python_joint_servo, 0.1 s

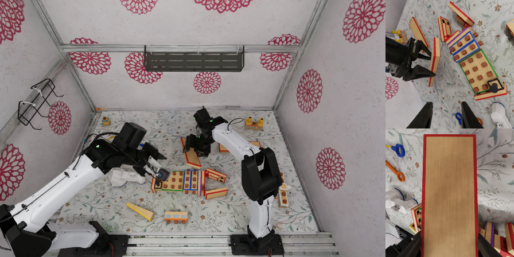R joints 27 111 93 -55 -24 34, 351 -47 131, 6 48 -88, -3 -88 -48, 63. L joints -38 76 77 -56 15 87, 232 60 250, 29 -55 -79, -66 48 -58, 36. Camera -130 -65 890, 63 1 -77, 0 -100 -1
right.servo_j([0.472, 1.942, 1.624, -0.966, -0.414, 0.590])
right.gripper.move(0.063)
left.servo_j([-0.667, 1.319, 1.336, -0.969, 0.262, 1.522])
left.gripper.move(0.036)

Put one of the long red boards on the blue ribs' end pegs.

right.servo_j([0.500, 1.816, 1.530, -0.917, -0.573, 0.507])
right.gripper.move(0.022)
left.servo_j([-0.698, 1.347, 1.291, -0.886, 0.242, 1.565])
